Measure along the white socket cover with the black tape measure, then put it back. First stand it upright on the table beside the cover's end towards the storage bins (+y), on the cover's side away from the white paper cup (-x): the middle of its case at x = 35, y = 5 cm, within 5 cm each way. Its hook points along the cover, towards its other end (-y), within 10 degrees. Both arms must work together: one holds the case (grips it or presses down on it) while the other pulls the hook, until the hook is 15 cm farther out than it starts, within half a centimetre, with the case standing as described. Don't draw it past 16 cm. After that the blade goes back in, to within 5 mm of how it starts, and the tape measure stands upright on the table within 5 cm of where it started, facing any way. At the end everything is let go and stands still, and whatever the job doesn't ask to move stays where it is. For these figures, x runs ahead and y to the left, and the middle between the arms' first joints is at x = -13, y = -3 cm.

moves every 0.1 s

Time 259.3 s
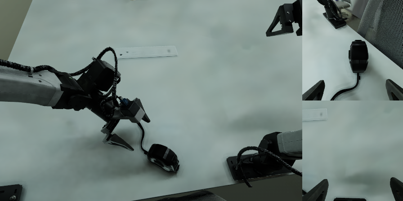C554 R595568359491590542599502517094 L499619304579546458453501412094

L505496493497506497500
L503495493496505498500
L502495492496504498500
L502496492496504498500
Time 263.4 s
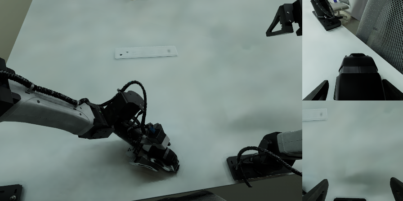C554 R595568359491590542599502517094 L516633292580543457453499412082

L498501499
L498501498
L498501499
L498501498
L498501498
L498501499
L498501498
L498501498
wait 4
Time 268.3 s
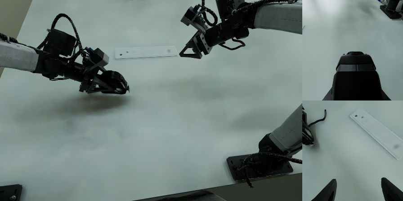C554 R535605381435573521544514589067 L471623353589545500503495400045

R466501513507485509493 L486478533505499492490
R464501514508483509493 L487477534505499492490
R458505515508481510500 L485478539505498492490
R454510514507479510500 L482481544505497492490
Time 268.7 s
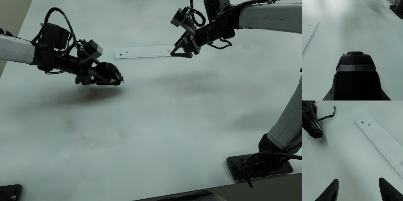C554 R526609385429569515531512594061 L465623363589545507510495401045

R453511513507478510500 L483483546505498492490
R457508511507480510500 L488483541505500492490
R457508510507480510493 L493486537505502492490
R457510508507479510493 L497487534505503492490
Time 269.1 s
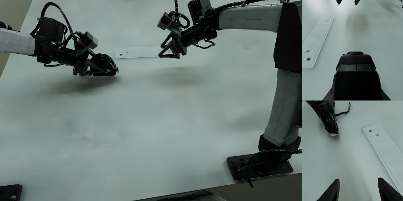C554 R515615390424565506514508599056 L460625376588545512516495401045

R459510508506480510500 L500487531506504492490
R459515504504481509500 L500489528505504492490
R459518500503481508500 L501490526505504492490
R464516498501483507500 L501489522505504492490
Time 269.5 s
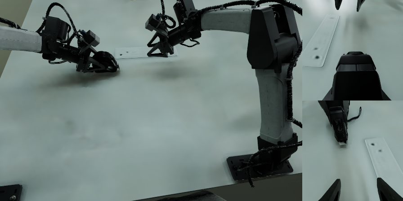C554 R503620396420560498498501600055 L460630384588545513517495402045

R464520493499486506500 L501490518505505492490
R464524490498489504500 L501491515505505493490
R468522489497491504500 L501489514506505493490
R468522490497493503500 L501488511506504493490
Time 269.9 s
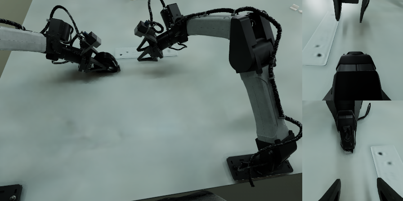C554 R493627395419558491489500599055 L460633387588545511515495401045

R472518492498495504500 L500489510506504494490
R475514496499497504500 L500491509505503494490
R478512497499498504500 L500493509505503495490
R480510498499499503500 L500494508504503495490
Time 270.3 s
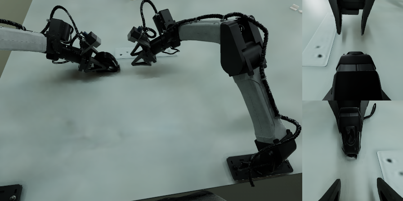C554 R488631393419558489487500599055 L460634387589544511514496401045

R483509499499499503500 L500495508504502496490
R487507499 L500498508504502497490
R491506500 L499501507503502498490
R493506500 L499504507503502498490
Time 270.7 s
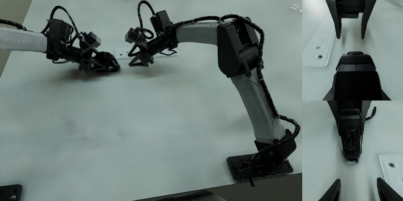C554 R485631393418557489487500599055 L460634388589544510513497401045

R494506500 L499507507502501499490
R494506500 L499509507
R494506500 L499509507
R495505499 L499509507
